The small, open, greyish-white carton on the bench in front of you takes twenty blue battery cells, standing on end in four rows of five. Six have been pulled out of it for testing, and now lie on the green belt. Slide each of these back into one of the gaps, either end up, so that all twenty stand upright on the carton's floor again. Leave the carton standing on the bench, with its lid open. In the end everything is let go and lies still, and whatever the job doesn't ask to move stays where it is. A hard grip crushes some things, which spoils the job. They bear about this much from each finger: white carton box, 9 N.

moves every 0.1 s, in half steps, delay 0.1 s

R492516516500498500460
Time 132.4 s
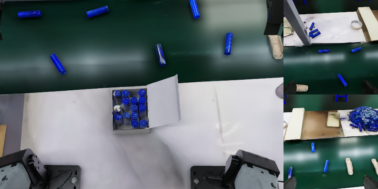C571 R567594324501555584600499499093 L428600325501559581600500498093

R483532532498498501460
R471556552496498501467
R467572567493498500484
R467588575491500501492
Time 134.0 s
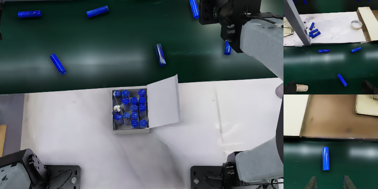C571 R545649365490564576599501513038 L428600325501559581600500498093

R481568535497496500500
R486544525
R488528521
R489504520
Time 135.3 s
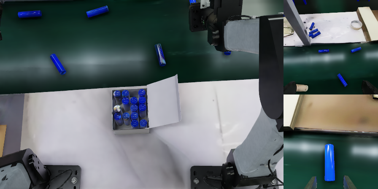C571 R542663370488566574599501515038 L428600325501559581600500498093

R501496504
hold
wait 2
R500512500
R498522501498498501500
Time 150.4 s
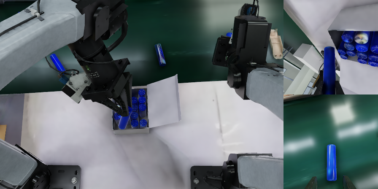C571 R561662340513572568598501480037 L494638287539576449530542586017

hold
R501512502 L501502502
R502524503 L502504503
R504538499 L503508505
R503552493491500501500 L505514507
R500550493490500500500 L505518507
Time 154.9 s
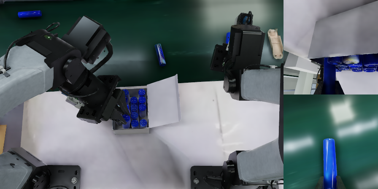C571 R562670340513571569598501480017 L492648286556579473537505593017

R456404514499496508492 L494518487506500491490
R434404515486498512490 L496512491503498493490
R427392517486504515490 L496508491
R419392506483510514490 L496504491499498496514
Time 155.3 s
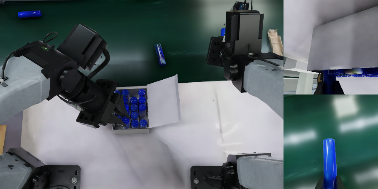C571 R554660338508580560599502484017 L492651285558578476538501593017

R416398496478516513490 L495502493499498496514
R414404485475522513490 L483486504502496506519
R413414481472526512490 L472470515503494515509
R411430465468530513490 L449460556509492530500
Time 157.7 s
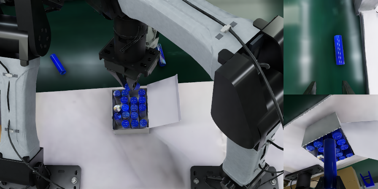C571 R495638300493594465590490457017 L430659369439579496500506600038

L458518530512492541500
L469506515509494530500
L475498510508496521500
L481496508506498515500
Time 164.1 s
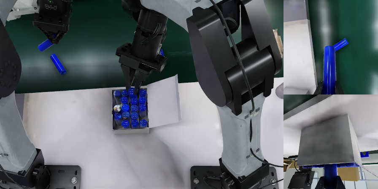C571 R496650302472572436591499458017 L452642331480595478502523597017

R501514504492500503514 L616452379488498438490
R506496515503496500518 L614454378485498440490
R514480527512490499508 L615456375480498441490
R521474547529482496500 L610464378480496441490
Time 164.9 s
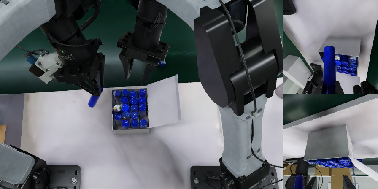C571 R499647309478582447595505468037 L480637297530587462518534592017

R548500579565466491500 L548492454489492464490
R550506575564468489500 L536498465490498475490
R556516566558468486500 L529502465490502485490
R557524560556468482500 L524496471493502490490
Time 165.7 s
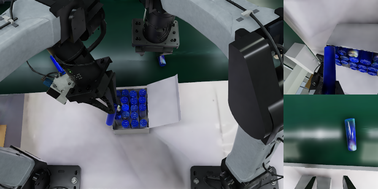C571 R507654330487599502599513504037 L486640289543579456523538590017

R548542540542476480500 L512488489497498495490
R541538527533482481500 L509488491
R534530517527486483500 L507490493
R525512512518490487500 L504492495
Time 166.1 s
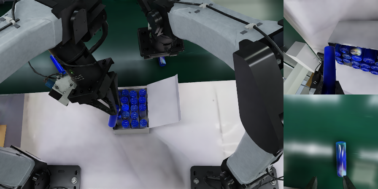C571 R511662335489597522598507517037 L488640288544578455523538589017

R520498511512494489500 L500494497
R515490511510498493500
R511488512508500494500
R512488511508500494500
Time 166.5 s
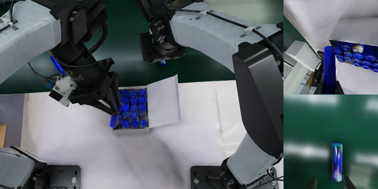C571 R512664335491597525598504521037 L488639288545577456523538590017

R511490512508500494500
R510492510507500495500
R507496507
R505498504
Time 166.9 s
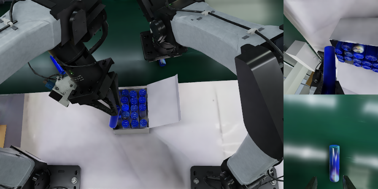C571 R513663336493596527598501521037 L488639288545577455523538590017

hold
hold
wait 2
R500512500 L504506499500504500490
R503524500 L508512497
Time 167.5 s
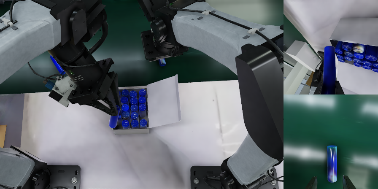C571 R514663337493596528598501521037 L488639288545577455523538589017

R505536497 L507516500
R508544494 L508518504
R507546493 L506516505
R506548491493500497500 L508516504
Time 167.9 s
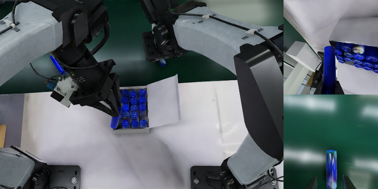C571 R514665338492595532598501521037 L488639288545577456524537590017

R505548489490500497500 L507516503
R504546488490500497500 L504514502
R502540489490500497500 L504514502
R502536489490500497500 L504514502
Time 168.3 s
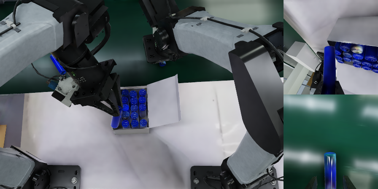C571 R514668338492594532598501520037 L489640288545577456524537590017

R502532489490500497500 L504514502
R502528489492500499500 L503510500
R502528489492500499500 L505506504
R502528489492500499500 L509502509
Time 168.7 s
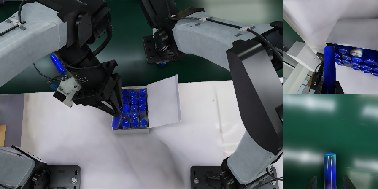C571 R515669338492595531598501520037 L489641288545577455524538589017

R501526492492500499500 L510502510
R501522492493500497500 L511498512
R498512494 L509494513
R498504497 L508494511
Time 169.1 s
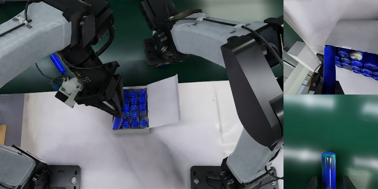C571 R515672337494595529598501520037 L490643288544577453524540588017

R498502497 L506492513
L506492513
L508492511
L506492513
L506494508
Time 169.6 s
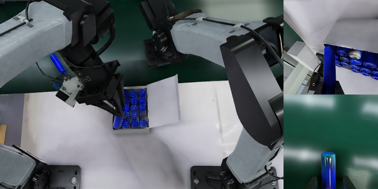C571 R515673337494596529598500520037 L490642289544577454524540589017

L503496505
hold
hold
hold
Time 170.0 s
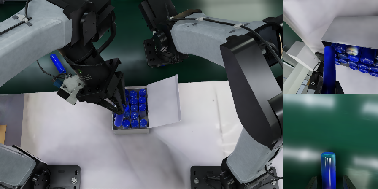C571 R515673337494596529598500520037 L491642289544577454524539589017

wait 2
R500500500500500500472 L499506498
R500500500500500500472 L498512497498502501490
R508478504500500500487 L493514490505502497490
R516456508500500500492 L490516485511502492490
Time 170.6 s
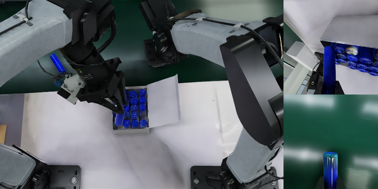C571 R515673337494596529598500520017 L491642290545577455524538589017

R536442523501502502492 L483516475518500487490
R552430542507502503492 L478510469525500483490
R562432559513504505490 L479510471526500482490
R563438565516504506490 L480516468525500480490
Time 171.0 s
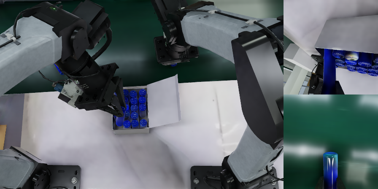C571 R524670337497597523599499515017 L490645288550579465527525593017

R567456563513504505490 L480520472522500482490
R569470559512502504490 L480522475520500483490
R560486553510502503490 L483524480517500486490
R550502550508500501490 L485528482515500487490
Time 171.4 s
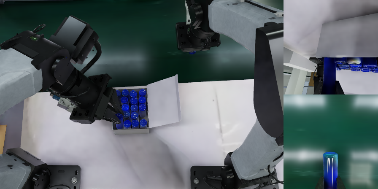C571 R537668344498597525600500507017 L489647286558578476529508595017

R529512541508498501490 L487526485510500490490
R514512534508496501490 L488522486505500494490
R503506525508496501490 L490516490
R499506516504496502490 L490512490
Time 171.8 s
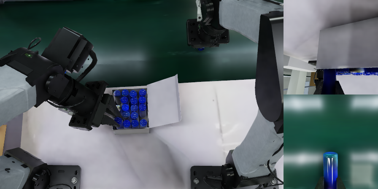C571 R542671348498596527600501505017 L488650285561576481529501596017

R500504510 L490510490500500497514
R500506507 L491508491500500497514
R499502508 L479490498506504505519
R499500506 L466472507512506514509
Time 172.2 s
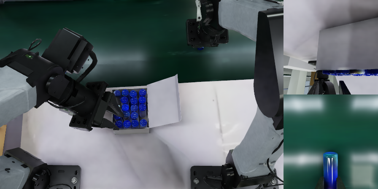C571 R542672349497596528600501505017 L488650285562576480529501596032

R501500504 L455462530526514526500
R501500504 L451458559541518534500
R501500504 L439474570547522543500
R501500504 L429492572546524551500
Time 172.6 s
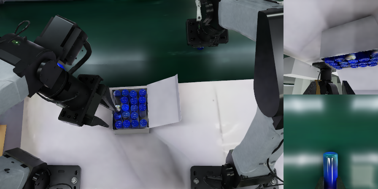C571 R542673349497596528600501505017 L483644287552584484535496593038

L423506574544524555500
L420510574542524556500
L417512573543522558500
L416512572542522559500
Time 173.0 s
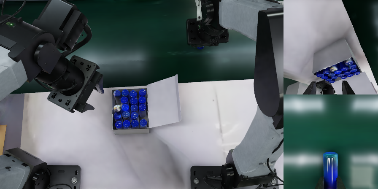C571 R542673350497596529600501507017 L475643297531595498548487587038

L416514572540522560500
L419514577542524559500
L418518575540524560500
L417524566538524561500
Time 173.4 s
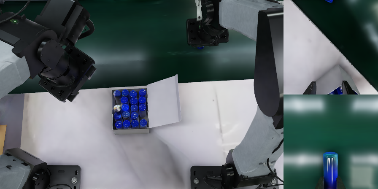C571 R542673350497596529600501507017 L466645308509598517560482578038

L412536555535522566500
L411540548531522569500
L415542546530522570500
L417546542530522570500
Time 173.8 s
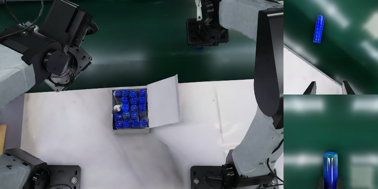C571 R542673350497596529600501507017 L458650319489591539572480566038

L421552531523518564500
L426556520517516562500
L439550507511512554500
L448544495506508547500
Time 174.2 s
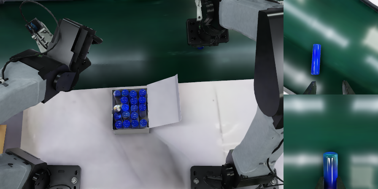C571 R542673350497596529600501507017 L452658327475578557582486556038

L458526488501504536500
L466514487497500527500
L473504490498498521500
L479504491499498516500
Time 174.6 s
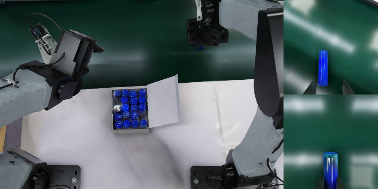C571 R542673350497596529600501507017 L448662328468573560585494553038

L479504491498498514500
L481504491498498514500
L484504492498498511500
L487504492499498508500
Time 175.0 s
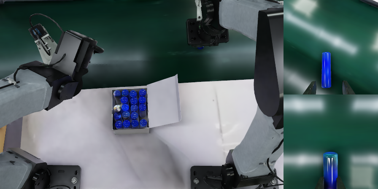C571 R542673350497596529600501507017 L447662327465572560584497554038

L494504495
hold
hold
hold
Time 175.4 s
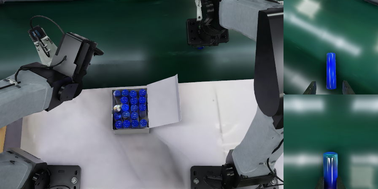C571 R542673350497596529600501507017 L445663327462571559584500554038

hold
R500498500502500499514 L504512499
L504524499
R500500500499500498517 L504532499
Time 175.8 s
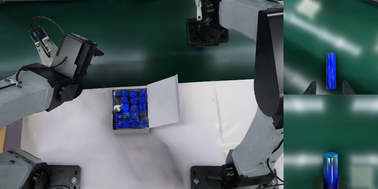C571 R542673350497596529600501507025 L445664327462571559584500554038

R499500498499500498508 L503534500
R500492497 L503530500
R500484497 L502526499
R499476496510500500500 L502520499
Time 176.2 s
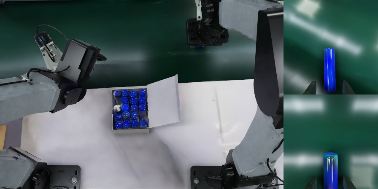C571 R542673350497596528600501507037 L446669326462571559585501553038

R499468498520500501500 L501516502
R499460496538500502500 L501512502
R500454497549500504500 L501508502
R502456489553500502500
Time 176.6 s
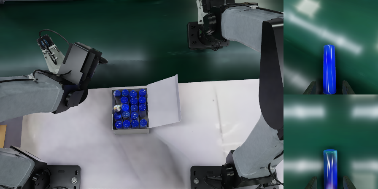C571 R542671349495591541600502507037 L446672326462572558585502553038

R503462483552500500500
R503468480544500500500
R503470480538500498500
R501470484530500498500
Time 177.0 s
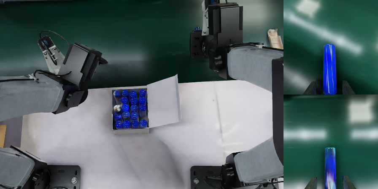C571 R543667347492575566600503508037 L446673326462572559585501553038

R501468487525500497500
R500472493515500497500
R499476498509500496500
R500478503508500497500
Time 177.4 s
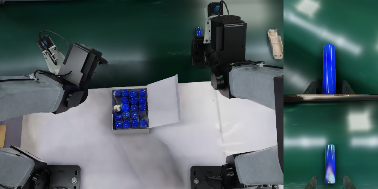C571 R543665345492568573600503508037 L446673326462571559584500554038

R500482503508500497500
R500482503508500497500
R500480503508500497500
R498484504505500497500
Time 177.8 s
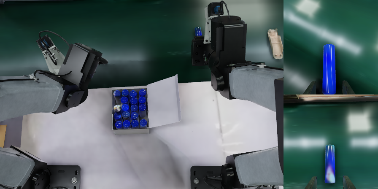C571 R543664345492567573600503508037 L446673326462571559584500554038

R500490503
hold
hold
hold
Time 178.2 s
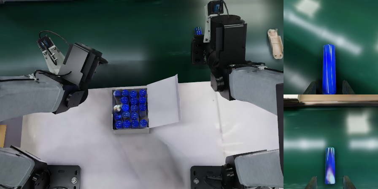C571 R543663345493566575600501508037 L446673326462571559584500554038

hold
hold
L500500500500502500472
L500500500500502500472
L499500498500502500487
